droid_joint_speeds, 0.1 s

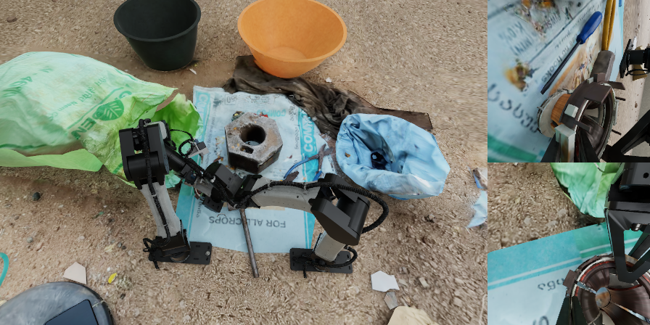R joints 64 96 57 -10 -6 -7, 168 170 82, 18 63 -75, 96 -27 0, 2. L joints 17 116 69 -83 39 63, 240 190 54, -29 -75 -60, -39 -48 79, 17. Camera -159 35 894, 50 1 -87, 6 -100 2

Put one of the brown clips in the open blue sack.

[0.00, 0.00, 0.00, 0.00, 0.03, 0.01, 1.00, 0.00, 0.00, 0.00, 0.00, 0.00, 0.00, 0.89]
